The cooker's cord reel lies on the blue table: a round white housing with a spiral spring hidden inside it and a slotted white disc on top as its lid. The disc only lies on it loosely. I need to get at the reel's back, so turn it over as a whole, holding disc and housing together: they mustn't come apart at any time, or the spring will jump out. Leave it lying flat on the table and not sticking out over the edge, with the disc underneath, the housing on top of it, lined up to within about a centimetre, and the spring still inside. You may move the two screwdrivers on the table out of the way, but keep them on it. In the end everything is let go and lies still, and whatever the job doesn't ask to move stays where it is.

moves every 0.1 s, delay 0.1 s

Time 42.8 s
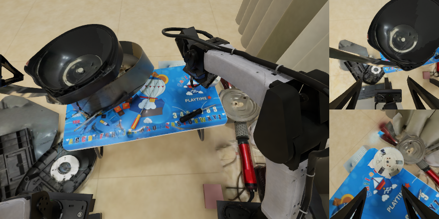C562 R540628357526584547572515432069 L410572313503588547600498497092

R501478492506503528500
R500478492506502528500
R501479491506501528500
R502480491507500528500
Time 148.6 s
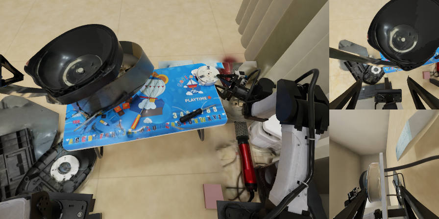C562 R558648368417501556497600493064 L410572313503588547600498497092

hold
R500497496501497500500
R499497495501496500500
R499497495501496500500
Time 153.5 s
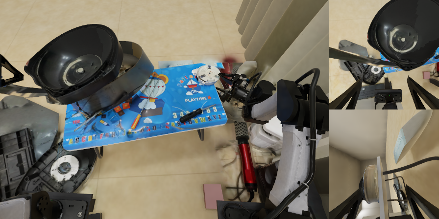C562 R560650368423503563496599490086 L410572313503588547600498497092

R498487499504496500500
R497487498504495500500
R497488498504495499500
R497487498504495499500
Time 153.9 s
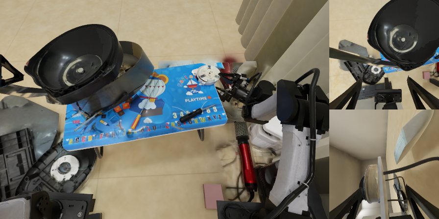C562 R560650368423503563496599490086 L410572313503588547600498497092

R498487498504496499500
R498486499505496499500
R498486499504496499500
R498486498505495499500
R497486498505495499500
R497486498505495499500
R498486499505496499500
R498477499509496498500
R498469500514496497500
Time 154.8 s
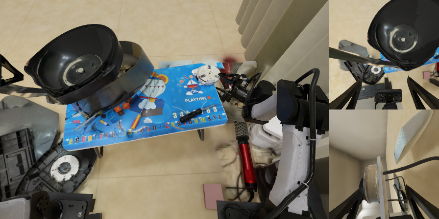C562 R560649368423503563496599491086 L410572313503588547600498497092

R498461500517496497500
R498457500518495497500
R508462494513495498505
R519466488509495498505
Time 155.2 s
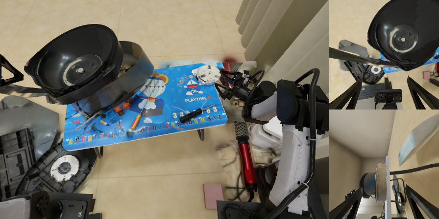C562 R560644368423496563498600504088 L410572313503588547600498497092

R526469483506495498500
R532466481507495498500
R522457486511499491500
R510451490513502484500
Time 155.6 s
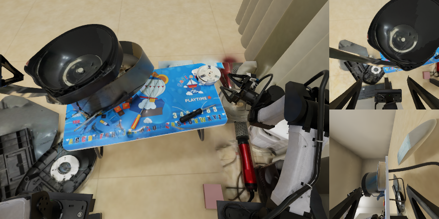C562 R569645363425498566497600499090 L410572313503588547600498497092

R502447495517503477500
R502445499523504473500
R501451501523503471500
R499457500520502471500
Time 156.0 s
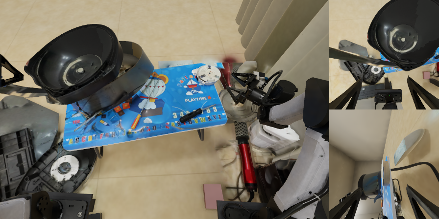C562 R571639360430512570515599498090 L410572313503588547600498497092

R497459500518500471500
R495457501519498470500
R495457501518496470500
R495458501517494470500
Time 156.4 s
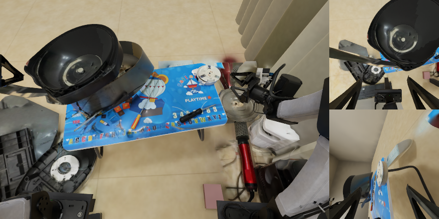C562 R572638359436526572536593498090 L410572313503588547600498497092

R495459501516493471500
R495458503516491471500
R495455506516490471500
R496452509517488471500
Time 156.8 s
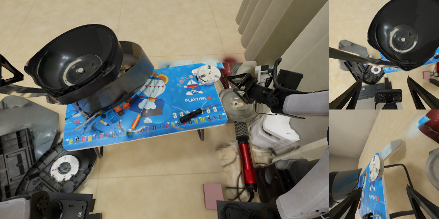C562 R571639354442547567560580496090 L410572313503588547600498497092

R496451511517486471500
R496452511516485471500
R496454511516484472500
R496454511515483473500
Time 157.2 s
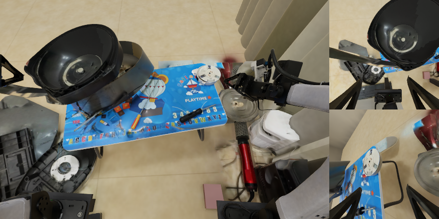C562 R570638353449563558579561503090 L410572313503588547600498497092

R496455512514482475500
R496456512513481476500
R495457513513479477500
R495459513512479478500
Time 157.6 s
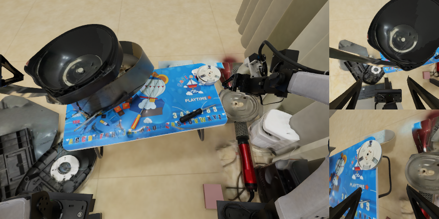C562 R570636351457577547590542515090 L410572313503588547600498497092

R495463513510478479500
R494468512508478481500
R494475512507477482500
R494481511505477483500
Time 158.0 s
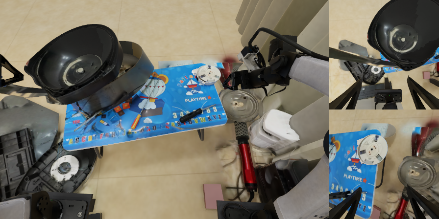C562 R570632351465586538592523532090 L410572313503588547600498497092

R494484510503476484500
R494482512503476485500
R494482513503476486500
R494483512503476488500
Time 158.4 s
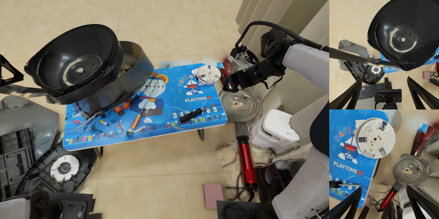C562 R570634350473593524587512548090 L410572313503588547600498497092

R494486512503475489500
R493489512502475490500
R489499516504482494500
R485505519506488498500
